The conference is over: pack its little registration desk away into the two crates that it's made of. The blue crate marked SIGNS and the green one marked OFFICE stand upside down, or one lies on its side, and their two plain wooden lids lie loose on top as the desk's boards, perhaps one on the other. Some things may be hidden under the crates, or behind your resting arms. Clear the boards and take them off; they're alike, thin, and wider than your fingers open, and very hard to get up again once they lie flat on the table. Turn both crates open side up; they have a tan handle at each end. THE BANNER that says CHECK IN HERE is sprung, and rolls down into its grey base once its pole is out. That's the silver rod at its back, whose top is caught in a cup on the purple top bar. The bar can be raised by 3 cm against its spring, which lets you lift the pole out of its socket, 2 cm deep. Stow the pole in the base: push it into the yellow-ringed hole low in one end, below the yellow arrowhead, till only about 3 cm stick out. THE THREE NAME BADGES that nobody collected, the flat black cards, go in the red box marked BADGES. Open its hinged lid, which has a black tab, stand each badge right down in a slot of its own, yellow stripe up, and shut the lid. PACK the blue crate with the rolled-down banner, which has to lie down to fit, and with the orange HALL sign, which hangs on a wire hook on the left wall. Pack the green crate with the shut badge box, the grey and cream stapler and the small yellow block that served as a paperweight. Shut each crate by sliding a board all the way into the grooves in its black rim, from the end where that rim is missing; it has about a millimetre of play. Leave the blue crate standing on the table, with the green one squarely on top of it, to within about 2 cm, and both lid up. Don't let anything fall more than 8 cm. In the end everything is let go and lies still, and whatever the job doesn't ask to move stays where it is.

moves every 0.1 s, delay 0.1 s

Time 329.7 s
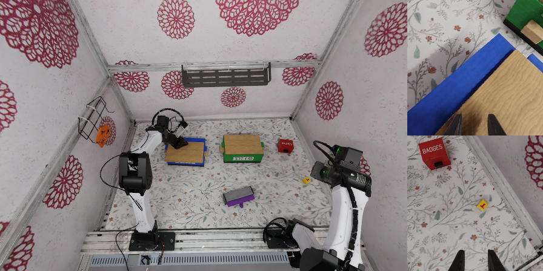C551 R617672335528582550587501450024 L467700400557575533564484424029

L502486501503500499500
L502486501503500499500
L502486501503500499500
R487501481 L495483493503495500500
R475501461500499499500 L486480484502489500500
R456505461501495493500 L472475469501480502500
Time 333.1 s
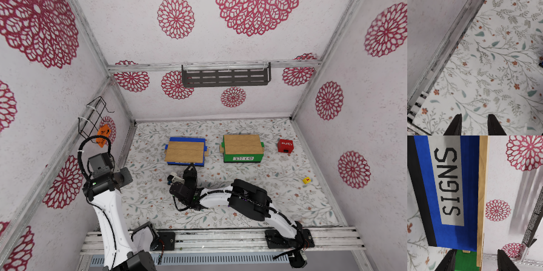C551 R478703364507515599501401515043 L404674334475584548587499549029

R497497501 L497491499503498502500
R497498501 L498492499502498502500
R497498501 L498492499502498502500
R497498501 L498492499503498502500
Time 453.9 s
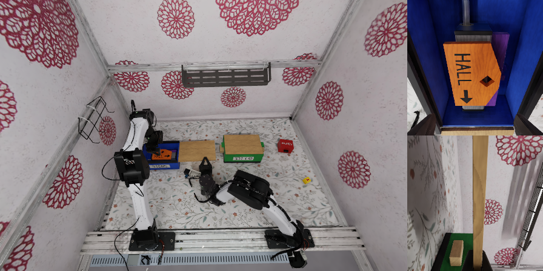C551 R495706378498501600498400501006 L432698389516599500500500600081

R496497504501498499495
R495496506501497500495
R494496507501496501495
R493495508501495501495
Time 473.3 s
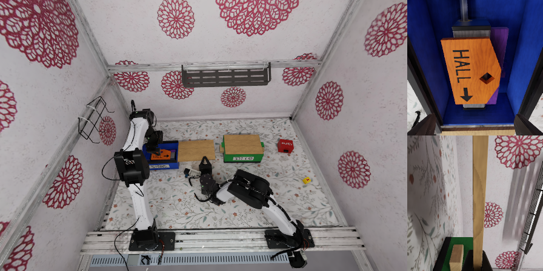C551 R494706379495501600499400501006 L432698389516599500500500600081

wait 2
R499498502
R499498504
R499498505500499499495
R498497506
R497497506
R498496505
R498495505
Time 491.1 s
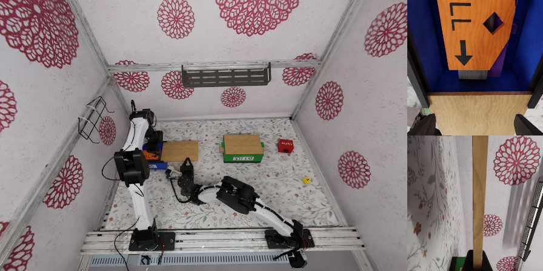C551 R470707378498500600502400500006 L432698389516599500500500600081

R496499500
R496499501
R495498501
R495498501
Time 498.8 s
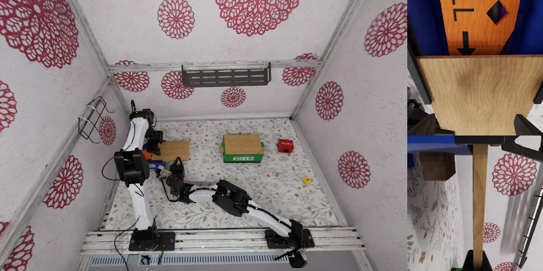C551 R457706379498500600500400500006 L432698389516599500500500600081

R494502499
R495502499
R494502500
R493502500
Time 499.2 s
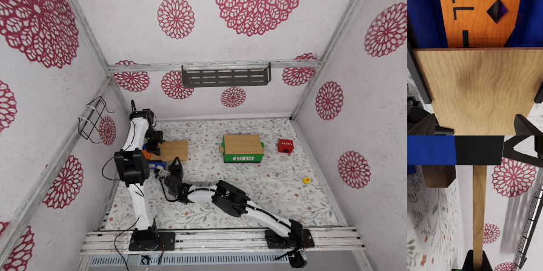C551 R455706379498500600500400500006 L432698389516599500500500600081

R494502499
R497502499
R499502499
R499502499
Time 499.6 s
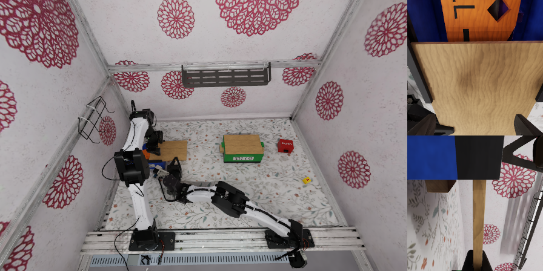C551 R454706379498500600500400500006 L432698389516599500500500600081

R499502499
R500502499
R500502499
R500502499
R500502499
R500502499
R500502499
hold
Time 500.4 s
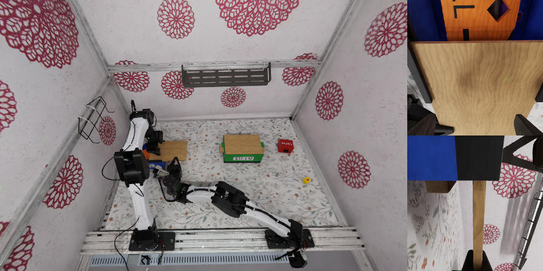C551 R454706379498500600501400500006 L432698389516599500500500600081

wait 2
R500501500500501500526
R500501500500501500525
R500502500499501499518
R504512502498501493500
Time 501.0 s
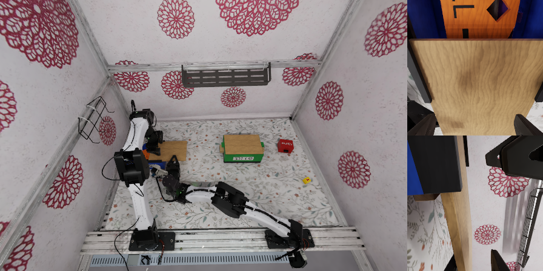C551 R452703378497498600508400498030 L432698389516599500500500600081

R505514504497501492500
R505513504497501491500
R505514494497501491500 L500487501506500501500
R506514485497501491500 L500474501513500501500
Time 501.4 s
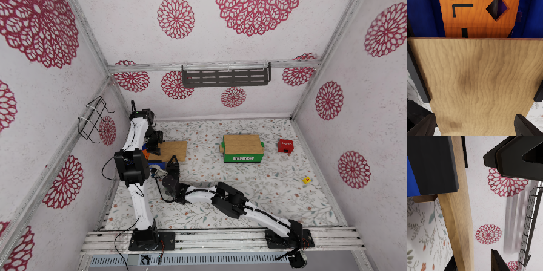C551 R452704378497498600509400498030 L432698388516599501500499600081

R506514474497501490500 L507467502516508505500
R507509468498502491500 L513460505518516510500
R524487468498503492500 L521469509515526516494
R541468471499504494500 L526485508508532521494
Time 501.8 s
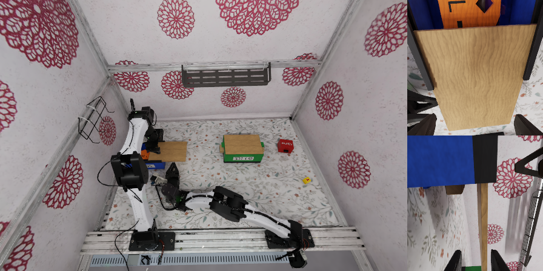C551 R453709365494500600504400501030 L438690388509599512517487598077

R559457478497507499500 L524494508504534524488
R565453483496508505500 L521495509503535526490
R573466489491511510500 L517499508502535527489
R577484490487513511500 L516503507500535528494
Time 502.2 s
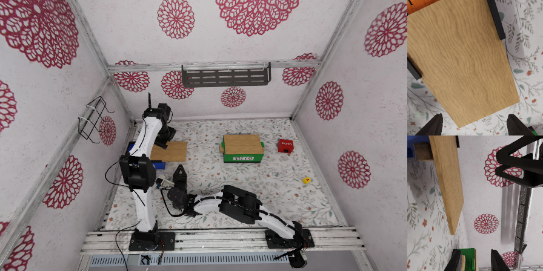C551 R468693359497502600516401502030 L447687389494599516549489586064

R582497492483514512500 L517502507500535528491
R588507492481515512500 L518500509500535529494
R595512491479516511500 L518499509501536529491
R602514492478516511500 L518498510501536529494
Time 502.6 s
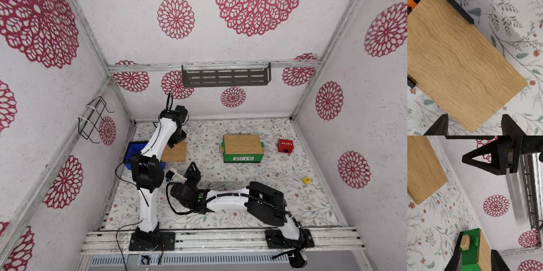C551 R484685356503516599543411513030 L456689389477595520578506562053

R606511490477516512500 L518498511501536529491
R606508488477515512500 L519500512501535529494
R600507486477514512500 L519504513500535529491
R597509484477513512500 L520506513500534528494
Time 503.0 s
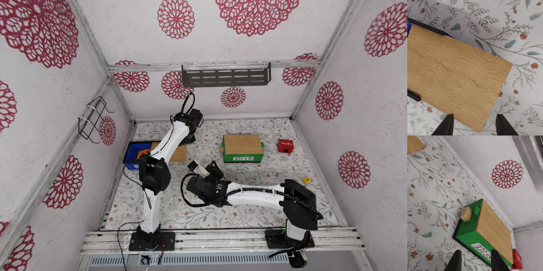C551 R509680354508535593568429520030 L464687390464588532592526530042

R595510483476513511500 L513516513495526523500
R594510481476512511500 L506525512490518518500
R593510480475511511500 L501527511489510513500
R592513477475510511500 L497523507489505510500
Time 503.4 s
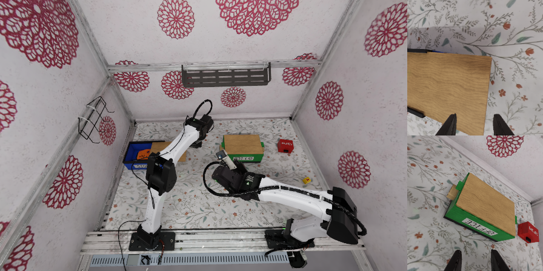C551 R534674353507551586587455520030 L470695392457584533590544505039

R589514475474509511500 L495510503494502507500
R585517473473507511500 L495501502498501505500
R582519471472505511500 L495497502500500503500
R578522468471503512500 L495497504
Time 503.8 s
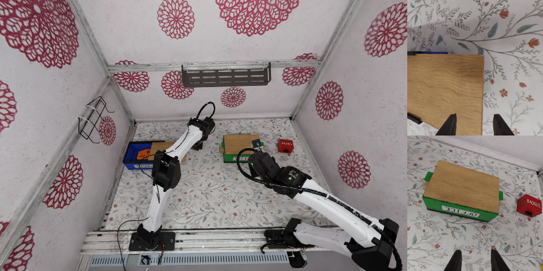C551 R561667352504563578598483508030 L470698391455584529588547500039

R563523474471499511500 L496497505
R547520482473495511500 L496498505
R519519506478490507500 L496498505
R499522526482488504500 L496498505
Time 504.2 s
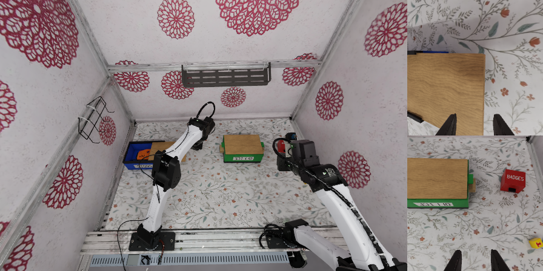C551 R583664353503573568600500497030 L470698391455584529588547500039

R489526518485487501500 L496498505
R495522503489491499500 L496498505
R501513486493494498500 L496499505
R503510483494495497500 L497501503
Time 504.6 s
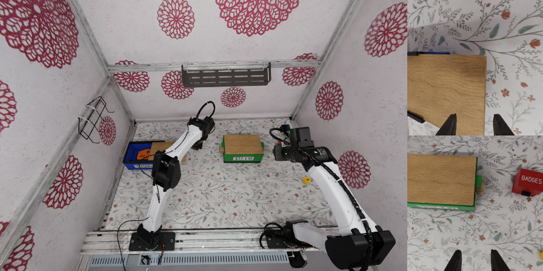C551 R578669362494579562600503505030 L469697392454584530588548500039

R504511483493496496500 L498502502
R505512483493496496500 L500502501
R506512483493497496500 L500503501
R506512483493497496500 L500502501
R506512483493497496500 L500502501
R506512483493497496500 L500502501
R506512483493497496500 L500503501
R507512483493497496500 L500502501
R506513483493497496500 L500502501
R506512483493497496500 L501502501
R506512483493497496500
R507513483493497496500
R507513483493497496500
R506513483493497496500
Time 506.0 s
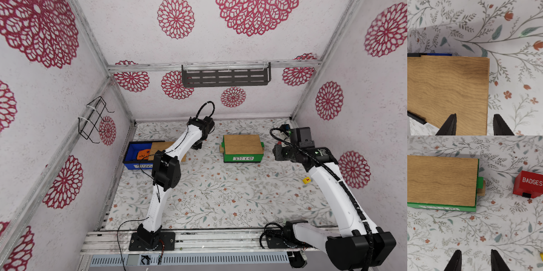C551 R578668362494578562600503506030 L469697393453583529587549500039

R506513483493497496500
R506513483492497496500
R506513483492497496500
R506513483492497496500
R506514483492497496500
R506514483492497496500
R506515483492497496500
R506515483492497496500 L500505501
R507515483492497496500 L498518501
R507515483492497496500 L497531499
R506515483492497496500 L495533497
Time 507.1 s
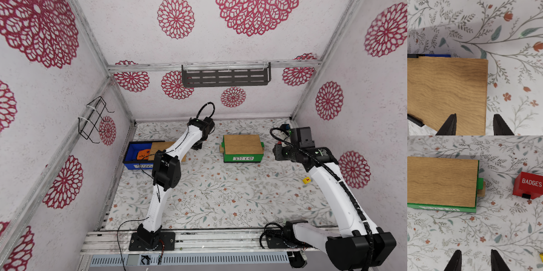C551 R578668362494578563600503506030 L468703392452583528587550500039

R505515483492497496500 L497516500
R506515482492497496500 L500498505505501498500
R506515483492497496500 L500491505505501497500
R506515483492497497500 L500491502503501498500
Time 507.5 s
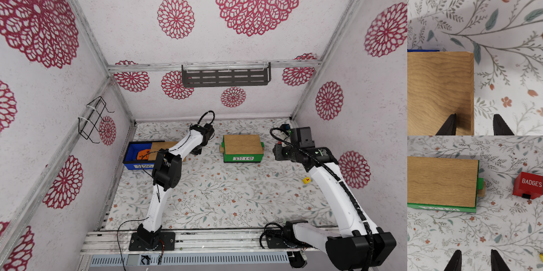C551 R578668362494578563600503506030 L467709391451583527586552499039

R506515483492497496500 L500491501503500497500
R506515483492497496500 L499491501503500497500
R506515482492497496500 L499492501502500498500
R507515483492497496500 L499492500502500498500
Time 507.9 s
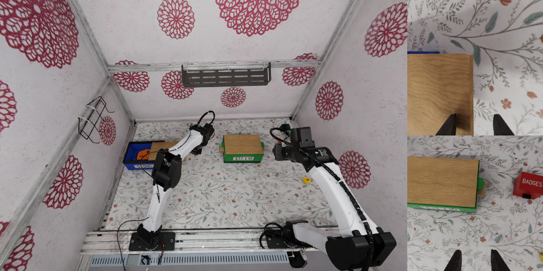C551 R578668362494578563600504506030 L468709392451582528586551499039

R507515483492497496500 L499492500502500498500
R506515483492497496500 L499492500
R506515482492497496500 L499492500
R506515483492497496500 L499492500
R506515483492497496500 L499491500
R506515483492497496500 L499492499
R506515483492497496500 L499492499
R506515483492497496500 L499493498
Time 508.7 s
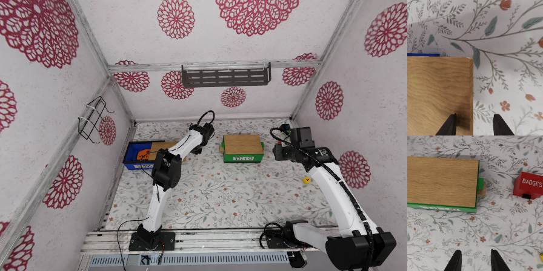C551 R578668362494578563600503506030 L468708393452582529586551500039

R506515483492497496500 L499493498
R505514483492498497500 L499493498
R504514484493498498500 L499493497
R503513488494499499500 L499493497
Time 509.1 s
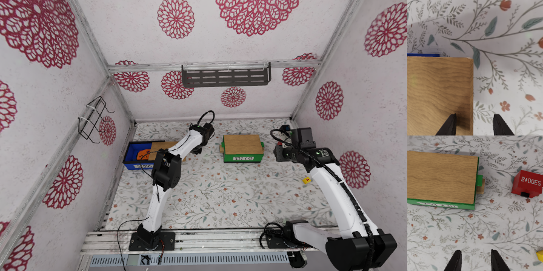C551 R579669360494579561600501508030 L468708393452582530586551500039

R502512491494499499500 L499494498
R501510493495500499500 L499496498
R501510493495500500500 L499497498
R501510494496500500500 L499497498
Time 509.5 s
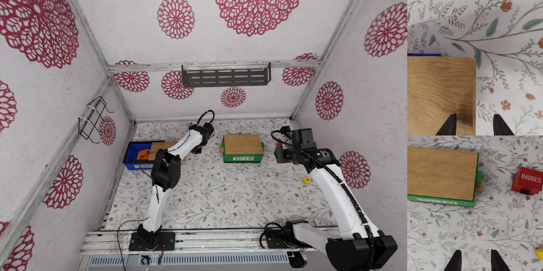C551 R579669359494580560600501508030 L468708393452582530586550500039

R501509494496500500500 L499497498
R501509494496500500500 L500496498
R501509494496500500500 L500497498
R501509494496500500500 L500498498
R501509494496500500500 L500499498
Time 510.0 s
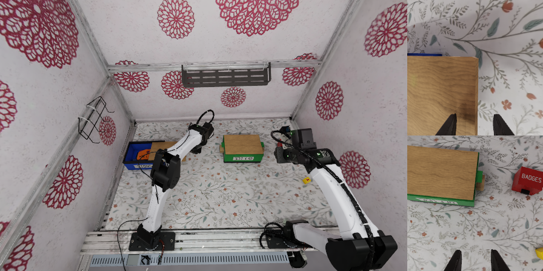C551 R579669359494580560600501509030 L467707393452582530587550500039

R501509494496500499500
R501508495496500499500
R501506496497500500500
R501504497 L492499499
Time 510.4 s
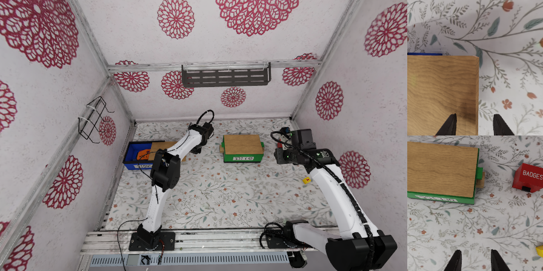C551 R579671358494581558600501508030 L467707392452582530586550500039

R500504498 L483500499
R500504498 L475500500
R500504498 L473499502
R500504498 L475499504
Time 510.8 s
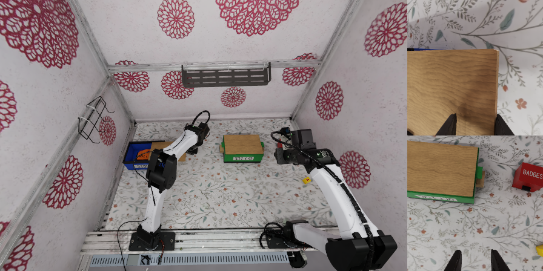C551 R580671358494581558600501508030 L460707391452583529587550501039

R500504498 L476500504
R500504498 L476501504
R500503498 L475500504
R500502499 L475500504
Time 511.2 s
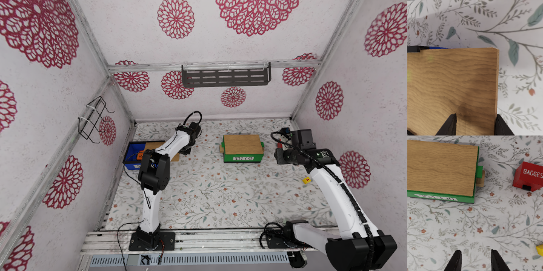C551 R580671358494582558600501508030 L451707391452583528587550500039

L475500504
L477500505
L480499505
L484499505
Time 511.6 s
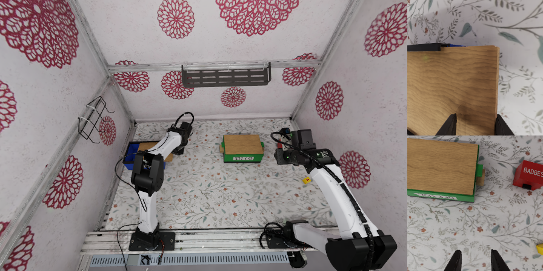C551 R580671358494582557600501508030 L442707390452583528587550500039

L492500505
L494500505
L495500505
L493500504
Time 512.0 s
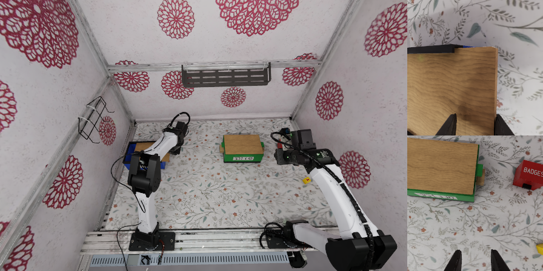C551 R580671358494582557600501508030 L439707391453583528587550499039

L491500503
L491500503
L492500503
L495500504
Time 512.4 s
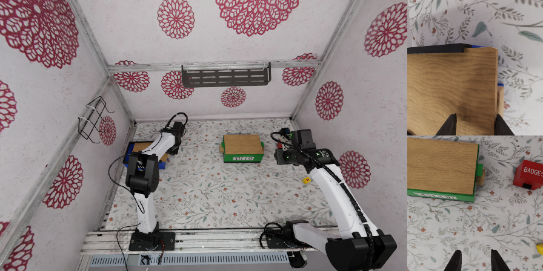C551 R580672358494582557600501508030 L435707391453583528587550500039

L498500504
L501500504
L501500503
L501500503
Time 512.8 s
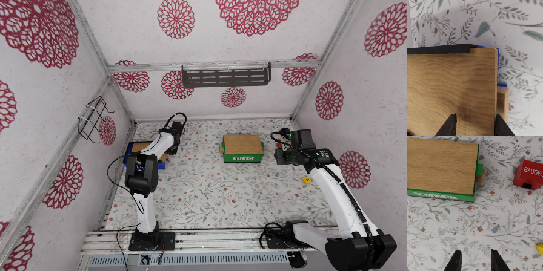C551 R580672358494582557600501508030 L435707391453583529587550499039

L501500503
L501500503
L501500503
L501500503
L501500502
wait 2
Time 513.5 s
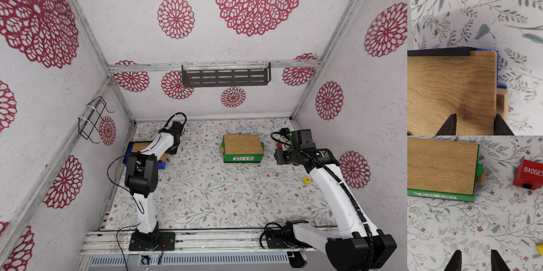C551 R580672358494582557600501508030 L435707391453583529587549500039

hold
L500501501500500494500
L500502501501501488500
L499502501501501483500
L500501501501501481500
L503501502501501480500
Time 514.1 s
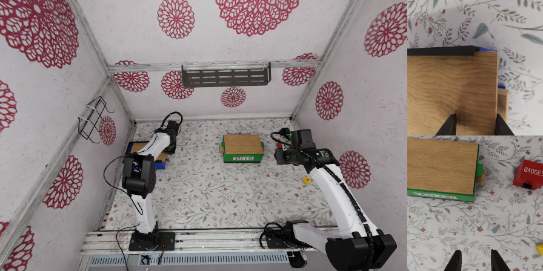C551 R580672358494582557600501508030 L433707391464588529593538501039

L505503502500502479500
L506504501500502479500
L506504501500503478500
L506504500500502484500
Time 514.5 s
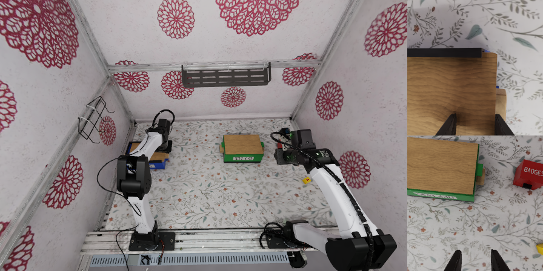C551 R580672358494582557600501508030 L432707392482594530598519502039

L507505500500502490500
L507506499499502495500
L507506499499502497500
L506506499499502497500
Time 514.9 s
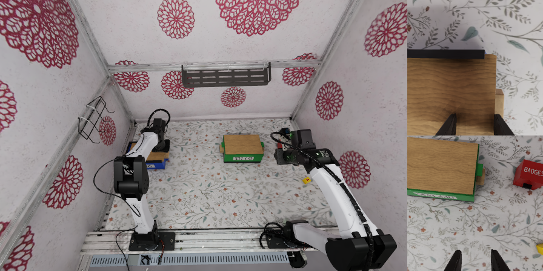C551 R580672358494582557600501508030 L432706392487594531599513502039

L506506499499502497500
L502506499499502497500
L498506499498502497500
L494506499498501498500
L492507499
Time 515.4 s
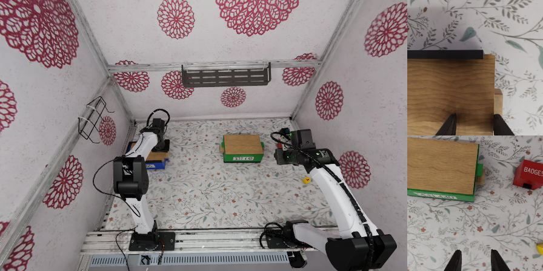C551 R580672358494582557600501508030 L432706392490594531599510501039

L489507499
L487507498
L486507498
L488507498
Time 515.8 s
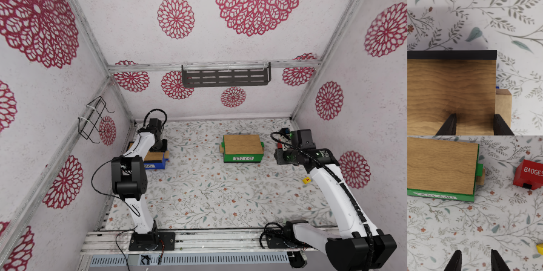C551 R580672358494582557600501508030 L429706392490594531600510501039

L492507498
L492507498
L492507498
L492507498
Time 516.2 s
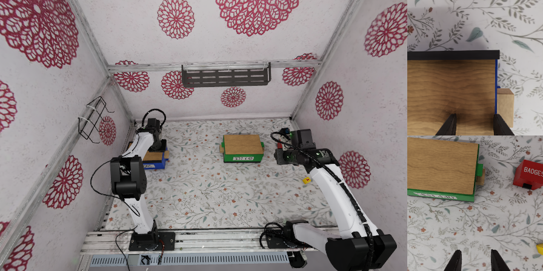C551 R580671358494582557600501508030 L429706392492595532600508500039

L492507498
L493507498
L496497498
L499488498
